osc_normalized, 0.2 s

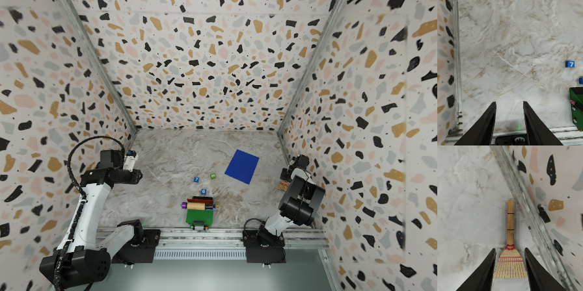R 315 -499 56, 41 -22 -88, -40 -92 5, 45. L 235 323 191, 50 -5 -86, -8 -100 1, 43. Camera -133 -52 872, 64 -3 -76, 0 -100 4

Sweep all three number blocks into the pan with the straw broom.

[0.001, -0.002, -0.001, 0.000, 0.000, 0.000, 0.02, -0.015, 0.028, -0.008, 0.002, 0.031, 0.059, 0.07]
